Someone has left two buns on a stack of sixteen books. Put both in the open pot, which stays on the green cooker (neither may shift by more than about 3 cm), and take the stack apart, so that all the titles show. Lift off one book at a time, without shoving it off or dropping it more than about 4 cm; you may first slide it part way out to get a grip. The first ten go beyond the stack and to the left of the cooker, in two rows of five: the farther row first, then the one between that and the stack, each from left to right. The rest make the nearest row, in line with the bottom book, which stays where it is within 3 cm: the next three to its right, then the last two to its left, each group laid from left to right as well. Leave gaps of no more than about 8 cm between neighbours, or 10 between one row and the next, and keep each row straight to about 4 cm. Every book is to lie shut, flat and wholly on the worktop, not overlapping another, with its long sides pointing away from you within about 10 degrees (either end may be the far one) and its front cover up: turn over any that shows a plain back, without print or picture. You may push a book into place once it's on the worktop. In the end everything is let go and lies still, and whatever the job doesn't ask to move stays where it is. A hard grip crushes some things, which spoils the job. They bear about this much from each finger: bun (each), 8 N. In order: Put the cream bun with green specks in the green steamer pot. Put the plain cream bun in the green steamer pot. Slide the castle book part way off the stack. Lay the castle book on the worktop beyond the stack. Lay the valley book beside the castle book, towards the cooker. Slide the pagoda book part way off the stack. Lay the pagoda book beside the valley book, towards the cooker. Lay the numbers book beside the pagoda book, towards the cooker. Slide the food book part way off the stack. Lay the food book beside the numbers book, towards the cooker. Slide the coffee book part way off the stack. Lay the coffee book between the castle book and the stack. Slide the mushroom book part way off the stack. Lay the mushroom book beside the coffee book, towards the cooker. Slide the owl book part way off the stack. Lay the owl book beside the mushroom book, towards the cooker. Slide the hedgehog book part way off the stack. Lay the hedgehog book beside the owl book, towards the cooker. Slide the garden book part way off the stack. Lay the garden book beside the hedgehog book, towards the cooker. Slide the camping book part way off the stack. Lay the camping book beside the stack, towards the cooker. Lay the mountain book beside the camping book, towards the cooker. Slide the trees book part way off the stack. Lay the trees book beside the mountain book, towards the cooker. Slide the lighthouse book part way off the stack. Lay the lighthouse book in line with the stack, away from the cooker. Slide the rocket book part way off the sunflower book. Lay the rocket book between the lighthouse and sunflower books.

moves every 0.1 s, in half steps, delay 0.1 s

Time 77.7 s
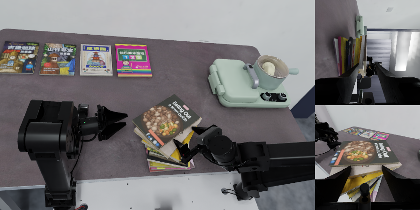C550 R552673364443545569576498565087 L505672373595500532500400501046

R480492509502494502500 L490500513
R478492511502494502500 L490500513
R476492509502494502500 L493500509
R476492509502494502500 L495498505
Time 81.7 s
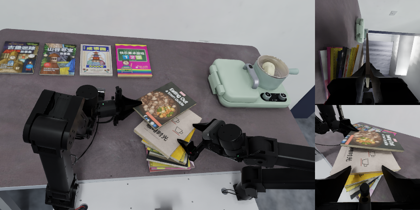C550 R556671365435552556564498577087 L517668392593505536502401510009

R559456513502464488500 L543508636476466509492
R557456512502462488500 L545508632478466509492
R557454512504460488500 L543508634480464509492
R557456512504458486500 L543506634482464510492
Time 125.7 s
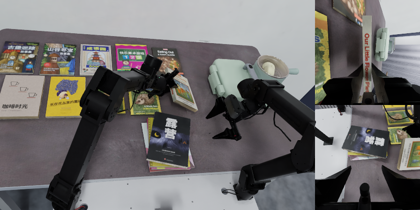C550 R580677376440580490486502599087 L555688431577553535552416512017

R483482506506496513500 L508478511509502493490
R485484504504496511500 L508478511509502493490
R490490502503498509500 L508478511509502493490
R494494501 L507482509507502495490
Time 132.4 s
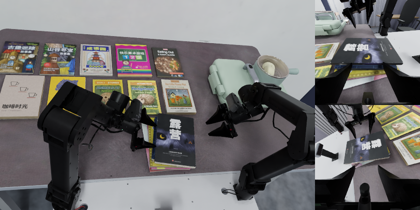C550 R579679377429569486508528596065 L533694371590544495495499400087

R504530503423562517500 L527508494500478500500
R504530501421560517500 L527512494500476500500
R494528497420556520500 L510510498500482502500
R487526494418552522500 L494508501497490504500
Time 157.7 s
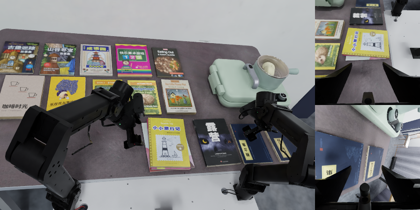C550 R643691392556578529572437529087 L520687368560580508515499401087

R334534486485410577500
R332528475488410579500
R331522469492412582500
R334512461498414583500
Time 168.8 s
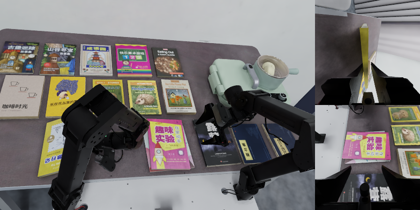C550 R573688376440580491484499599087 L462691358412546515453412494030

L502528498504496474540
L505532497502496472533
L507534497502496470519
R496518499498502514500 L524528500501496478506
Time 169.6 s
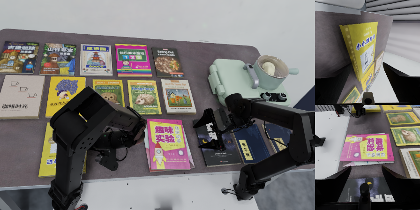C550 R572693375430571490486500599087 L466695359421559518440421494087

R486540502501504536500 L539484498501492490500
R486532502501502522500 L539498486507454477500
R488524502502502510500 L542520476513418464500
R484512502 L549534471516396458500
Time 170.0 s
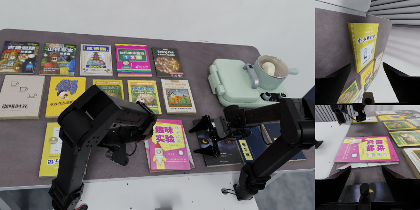C550 R570702375417554491489499599087 L473692360422562509437424482087

R480506497 L557534470516390460500
R468502495 L566530475516388462500
R462504494498506500500 L571528482515386466500
R466508497498510498500 L578524491513386468500
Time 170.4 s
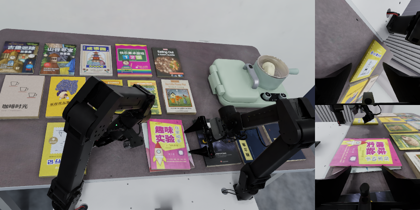C550 R565702374415553492488497599087 L481696356443577472450440437087

R474514498497512495500 L583520498511384467500
R478516499497512493500 L587514511507384467500
R480514499499512494500 L590510521507384467500
R480512499499512494500 L590506534503386468500
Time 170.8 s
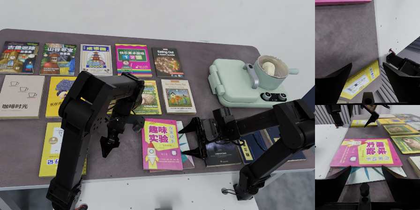C550 R559703373415552494491498600087 L491697354477584452490449415087

R480510501499512494500 L591502544499386465500
R480508501499512496500 L589498556491386462500
R480508501499512496500 L586496563488388460500
R477508503501512496500 L582496573478392456500
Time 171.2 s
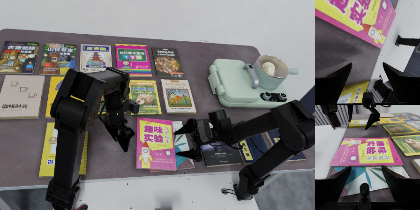C550 R554703372415553497496498600087 L505697361530583452545444431087

R477506503501512496500 L579496582473396453500
R491504505500510498500 L567498579471414453500
R507504507500506498500 L554500571472432457500
R511506506 L537504550486462470500
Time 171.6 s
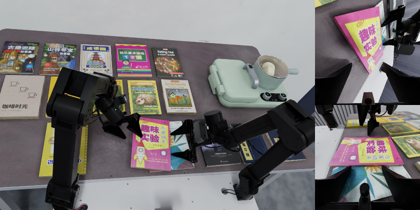C550 R550704371415553500499499600087 L514698371566567467561426471087

R510508503 L524508532499482480500
R506508501 L517502521506494487500
R506508501 L513500518506496489500
R506508501 L511500518507498491500
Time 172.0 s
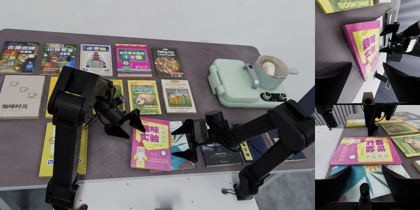C550 R551704372415553501500498600087 L517699375577558473557419487087

R506508501 L510500518507498491500
R506508501 L510500518507498491500
R506506501 L510500518507498491500
R506506501 L508502515507498495500
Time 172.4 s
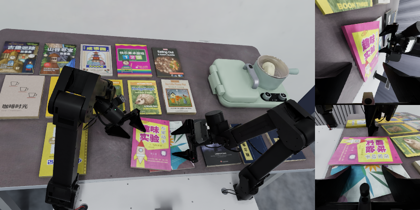C550 R551704372415553501500497600087 L518699376578557473556418488087

R506506501 L506502515507498495500
R504506501 L504502511
R504506501 L501502504
R502504500
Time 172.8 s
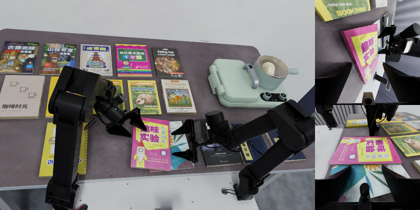C550 R551704372415553501500497600087 L519699377579556475554417486087

R502504500
R502504502
R502504502
R502504502
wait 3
L504498499
L509494495
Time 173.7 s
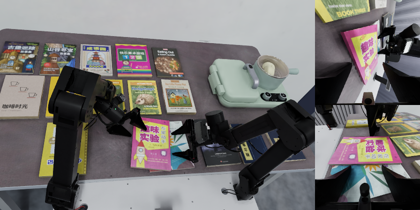C550 R551704372415553501500497600087 L519699377580555475553417486087

L516494490
L522494487
L524494487
L524494489
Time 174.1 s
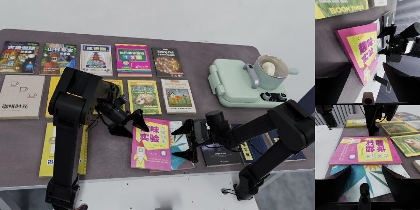C550 R551704372415553501500497600087 L521699376579557476555418485087

L513474492495500491500
L507454495493502481500
L501436496490502472489
L500426500491500464489
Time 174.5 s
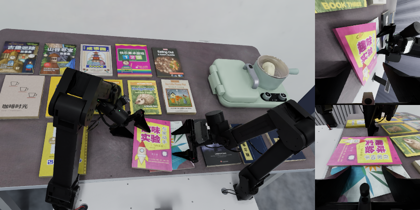C550 R551704372415553501500497600087 L522698375579556475555417486087

L500426500491500462477
L502428502492500460482
L514458498493500469474
L527486494495498479482
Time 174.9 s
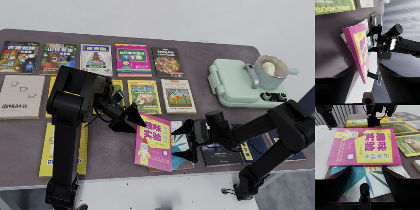C550 R551704372415553501500497600087 L520689376587542472541409490058

L535502493498498486474
L539506494498498486482
L526502500498498488462
L514498504498498488470
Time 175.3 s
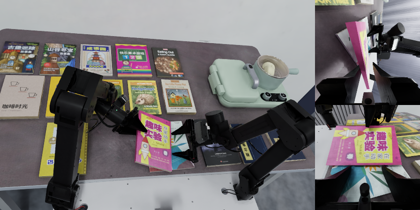C550 R551704372415553501500497600087 L524694374587540472539408490023

L503486505496498487484
L501482504499500490487
R510490501 L481450503501500490487
R518478501 L459420504503500492487
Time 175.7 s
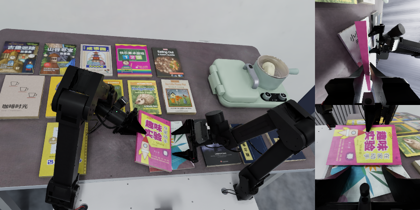C550 R551704372416553502500497600087 L523694374588537472537407493013

R534470501499494492500 L428432495498492500490
R542462502502484486500 L411452485491482503490
R544454501504478486500 L402468477487476508490
R547454497502476486500 L402470477487476508490
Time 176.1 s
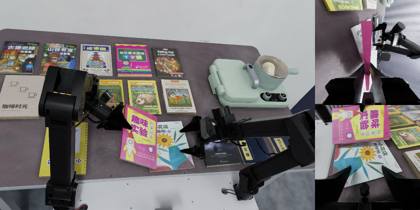C550 R560701375423564502502499600087 L507688373586545476545411496012

R545454497502476486500 L419470484489478504490
R544454501504476486500 L438472485490482501490
R544452503506478487500 L475472492495488495490
R542452504506478487500 L501472496498492490490
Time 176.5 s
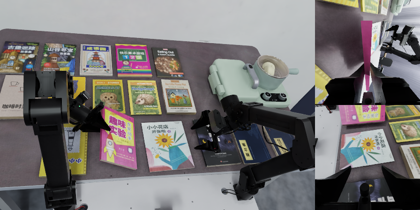C550 R571695376435576495493501600087 L491688370583553483554416506012

R520464503505484497500 L514470502498494486490
R498476500503488509500 L514472504498494486490
R484482502504492513500 L514472504498494488490
R481480507506496515500 L513472506500494488490
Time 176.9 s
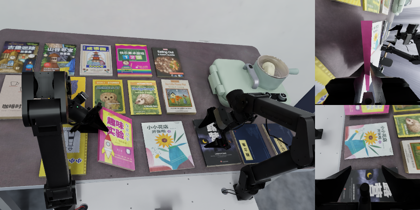C550 R577693376443582490486502599087 L490688369583553482554416507012

R478480509506496515500 L511474508500494488490
R478480509508496515500 L509480507501494490490
R481482505504496513500 L506490503501498494490
R488488502503498509500 L502496500
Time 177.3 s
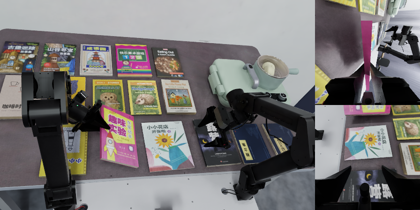C550 R576691376441580491485500599087 L491685370586549484550414508012

R494494501
R496496499
hold
hold
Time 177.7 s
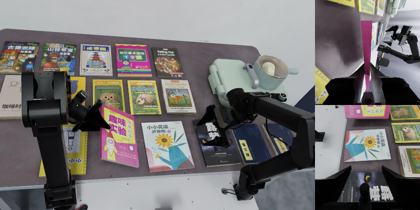C550 R575690376439578491485499599087 L492685370586548484550414508012

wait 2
R510476512499518496500 L504514503
R519450525496538489500 L508528503
R532418541492564483500 L512538502
R544404545489582478500 L510540499
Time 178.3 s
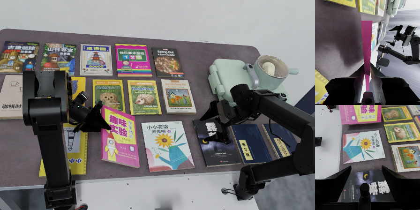C550 R576683380440580500498498600087 L492687370586548484549413507012

R552396542491594480500 L508534501498498512540
R555398540492598485500 L504528503497498522540
R555396537495600491500 L500530500495500532540
R557394537499602494500 L494538497494502538540
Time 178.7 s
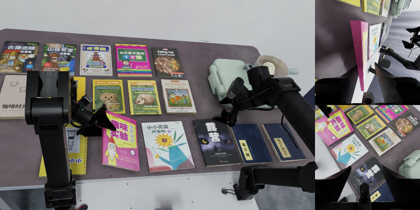C550 R583662388456585528551498586087 L495692371584552485553416509047

R559394535502604500500 L492540497494502538533
R561394535506606503500 L488540498496500538519
R556410531507592505500 L472530496498500530506
R549428525509578505500 L456522496499500520500
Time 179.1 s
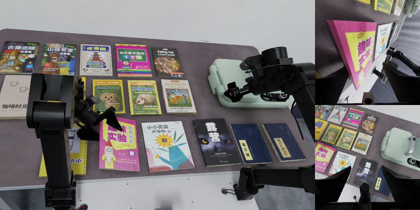C550 R592641395479584550591497542087 L495696370575564482566426511087

R532462515506546503500 L447518492500500514500
R519486507504524501500 L447514492501504510500
R512496504502510498500 L453498493501504510500
R509496505503506496500 L457484492501506510500
